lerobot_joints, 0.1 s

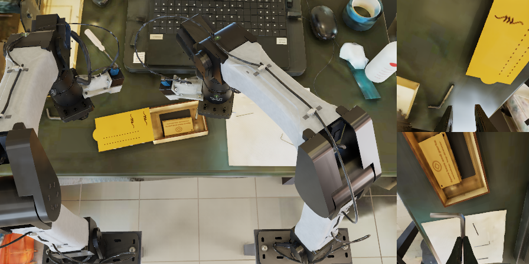R joints 34 108 88 -71 1 -47, 294 -38 80, 1 -2 -100, 99 -17 1, 4. L joints 6 98 72 -66 0 69, 295 259 59, -3 -1 -100, -89 -46 3, 28. Camera -7 23 823, 31 -3 -95, -2 -100 3
{"right_j1.pos": 33.5, "right_j2.pos": 107.6, "right_j3.pos": 88.4, "right_j4.pos": -70.8, "right_j5.pos": 1.0, "right_j6.pos": -46.8, "right_grip.pos": 5, "left_j1.pos": 5.5, "left_j2.pos": 98.3, "left_j3.pos": 72.0, "left_j4.pos": -65.5, "left_j5.pos": 0.2, "left_j6.pos": 68.5, "left_grip.pos": 30}

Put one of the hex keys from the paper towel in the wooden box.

{"right_j1.pos": 38.7, "right_j2.pos": 115.4, "right_j3.pos": 99.0, "right_j4.pos": -73.6, "right_j5.pos": 0.4, "right_j6.pos": -49.1, "right_grip.pos": 0, "left_j1.pos": 10.4, "left_j2.pos": 99.6, "left_j3.pos": 75.3, "left_j4.pos": -66.0, "left_j5.pos": -0.5, "left_j6.pos": 84.3, "left_grip.pos": 29}
